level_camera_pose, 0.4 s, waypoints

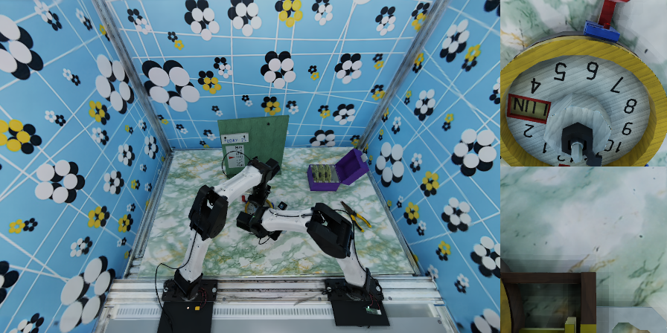R 99 868 379, 38 80 46, 76 0 -65, 15. L 27 807 456, 0 100 1, 44 -1 90, 39. Camera 893, -1 77 64, 100 2 0
R525717345538580546576500435015 L507702364500600501544499590039

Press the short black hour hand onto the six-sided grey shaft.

R525717344539580545576500435000 L507701364501600502544498590040
